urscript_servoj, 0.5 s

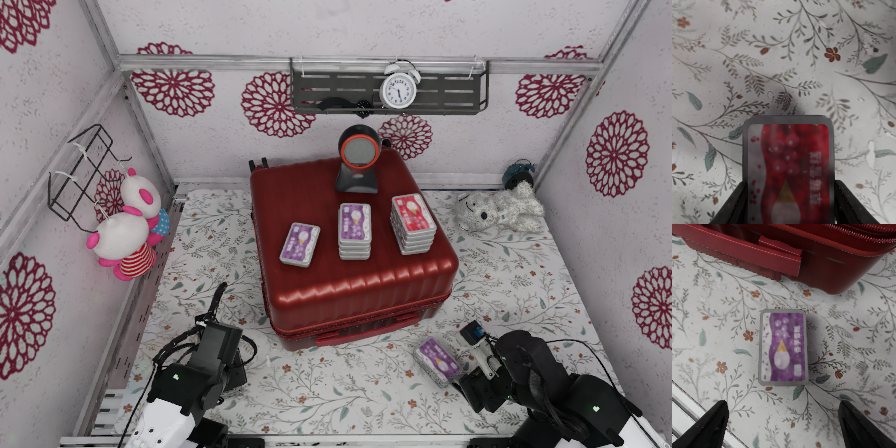R joints 39 28 30 -54 1 3, 136 -196 119, 49 36 -79, 60 -80 0, 80. L joints -17 37 24 -54 -16 -32, 157 303 70, 45 14 -88, 31 -95 0, 59. Camera -121 77 879, 64 -2 -77, -1 -100 1
servoj([0.6851, 0.4939, 0.5157, -0.9496, 0.0116, 0.0476]) # right
rq_move(34) # right
servoj([-0.2965, 0.6398, 0.4138, -0.9476, -0.2726, -0.5571]) # left
rq_move(91) # left

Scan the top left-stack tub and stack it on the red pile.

rq_move(33) # right
servoj([-0.2968, 0.6406, 0.4142, -0.9565, -0.2693, -0.5572]) # left
rq_move(120) # left
